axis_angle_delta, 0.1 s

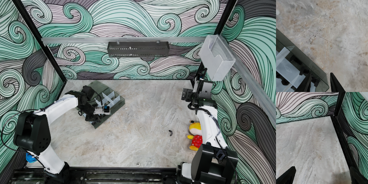R 400 -400 245, 76 -15 -64, -20 -98 0, 92. L 312 166 105, 0 -36 -93, -100 -4 1, 32. Camera -109 -85 866, 64 1 -76, 1 -100 -1

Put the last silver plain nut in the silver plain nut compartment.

right position: 0.0 0.0 0.0
left position: -3.5 -4.0 0.7; rotation: -0.24 -0.01 -0.97 14.4; gripper: 3.3
